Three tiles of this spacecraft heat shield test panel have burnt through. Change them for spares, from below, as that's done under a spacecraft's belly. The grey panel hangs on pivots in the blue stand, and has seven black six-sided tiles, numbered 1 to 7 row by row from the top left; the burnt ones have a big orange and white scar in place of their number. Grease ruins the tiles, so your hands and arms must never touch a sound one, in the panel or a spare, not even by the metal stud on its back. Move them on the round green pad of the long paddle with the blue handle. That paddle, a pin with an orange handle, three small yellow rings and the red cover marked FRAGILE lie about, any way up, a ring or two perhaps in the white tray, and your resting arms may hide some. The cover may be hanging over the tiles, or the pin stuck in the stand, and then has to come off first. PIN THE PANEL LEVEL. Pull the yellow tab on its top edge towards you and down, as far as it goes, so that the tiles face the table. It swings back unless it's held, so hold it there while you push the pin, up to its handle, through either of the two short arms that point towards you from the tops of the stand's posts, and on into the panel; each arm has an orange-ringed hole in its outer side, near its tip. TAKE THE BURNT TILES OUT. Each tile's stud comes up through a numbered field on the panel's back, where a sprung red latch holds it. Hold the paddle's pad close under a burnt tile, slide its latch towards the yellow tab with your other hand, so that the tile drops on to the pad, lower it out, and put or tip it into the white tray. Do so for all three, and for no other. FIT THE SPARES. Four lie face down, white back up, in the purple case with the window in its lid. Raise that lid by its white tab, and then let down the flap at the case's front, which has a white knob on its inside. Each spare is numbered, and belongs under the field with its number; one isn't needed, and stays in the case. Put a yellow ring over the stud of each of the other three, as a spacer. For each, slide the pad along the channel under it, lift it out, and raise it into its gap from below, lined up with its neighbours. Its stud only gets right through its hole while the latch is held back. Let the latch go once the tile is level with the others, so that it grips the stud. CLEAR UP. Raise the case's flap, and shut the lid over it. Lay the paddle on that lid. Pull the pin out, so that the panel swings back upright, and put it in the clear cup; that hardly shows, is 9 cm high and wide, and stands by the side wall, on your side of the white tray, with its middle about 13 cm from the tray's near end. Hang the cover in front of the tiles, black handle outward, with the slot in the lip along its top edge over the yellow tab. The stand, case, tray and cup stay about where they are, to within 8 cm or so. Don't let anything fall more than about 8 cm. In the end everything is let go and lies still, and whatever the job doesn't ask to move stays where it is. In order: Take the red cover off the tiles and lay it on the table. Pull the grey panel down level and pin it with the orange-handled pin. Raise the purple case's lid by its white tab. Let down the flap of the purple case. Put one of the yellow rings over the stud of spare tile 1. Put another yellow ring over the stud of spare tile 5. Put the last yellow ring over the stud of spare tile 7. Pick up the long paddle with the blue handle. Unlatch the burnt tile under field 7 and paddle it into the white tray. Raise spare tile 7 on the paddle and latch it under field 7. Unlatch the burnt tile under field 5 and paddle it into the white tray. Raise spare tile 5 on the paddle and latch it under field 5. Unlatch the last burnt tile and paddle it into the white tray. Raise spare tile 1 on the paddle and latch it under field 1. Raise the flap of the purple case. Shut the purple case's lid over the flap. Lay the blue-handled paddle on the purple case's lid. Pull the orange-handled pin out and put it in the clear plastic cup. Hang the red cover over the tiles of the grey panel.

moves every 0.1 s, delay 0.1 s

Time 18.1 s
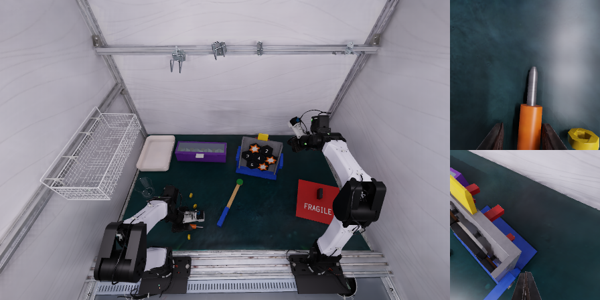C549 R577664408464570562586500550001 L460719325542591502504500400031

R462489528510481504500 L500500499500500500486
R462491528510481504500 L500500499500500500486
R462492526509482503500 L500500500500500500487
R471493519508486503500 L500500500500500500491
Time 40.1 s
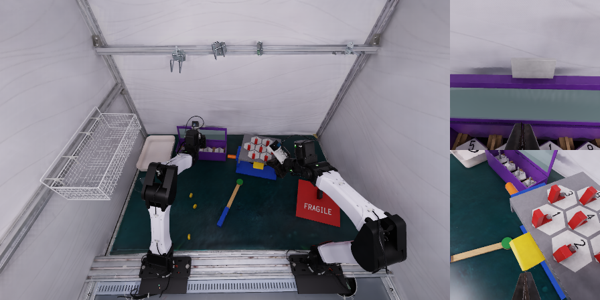C549 R548667377442560555567497574000 L463680438503534594600502496000

L486509471478502499500
L483516470473502500500
L482513471472502500500
L484507472472503500500
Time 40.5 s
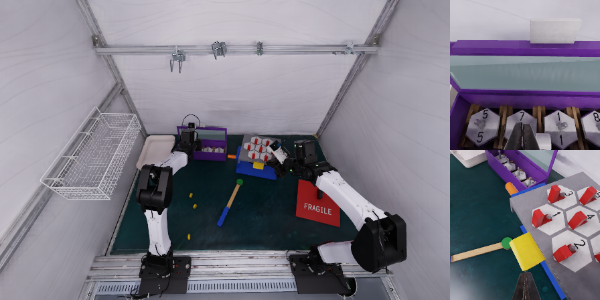C549 R548667377442560555567497574000 L457685432503552585600502496000

L485507470472503499500
L485511470471503499500
L486520470471503500500
L492525474475504500500
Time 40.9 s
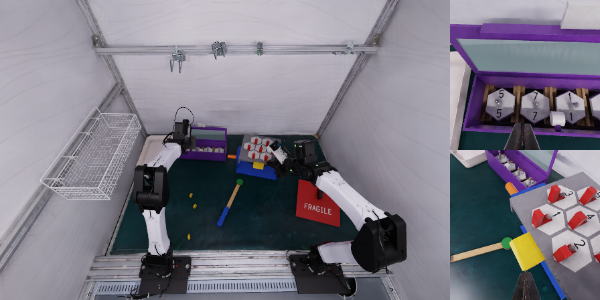C549 R548667377442560555567497574000 L450682429502568573600501497000

L497531478480504500500
L500529484484503500500
L501522491489503499500
L500515496492502499500
